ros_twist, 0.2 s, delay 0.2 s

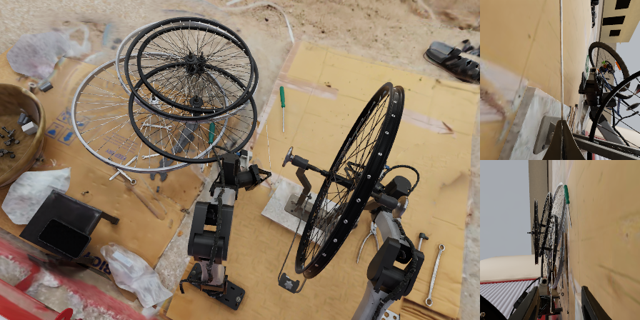R 600 -39 91, 39 91 -13, -1 -14 -99, 42. L 425 220 97, 69 -62 -38, 25 -29 92, 1. Camera 52 143 1040, 36 19 -91, 47 -88 0

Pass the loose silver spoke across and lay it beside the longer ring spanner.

right_twist: {linear: {x: 0.003, y: 0.064, z: 0.004}, angular: {x: 0.11, y: 0.05, z: 0.06}}
right_gripper: {position: 0.043}
left_twist: {linear: {x: 0.089, y: -0.062, z: -0.030}, angular: {x: -0.22, y: -0.06, z: -0.17}}
left_gripper: {position: 0.000}
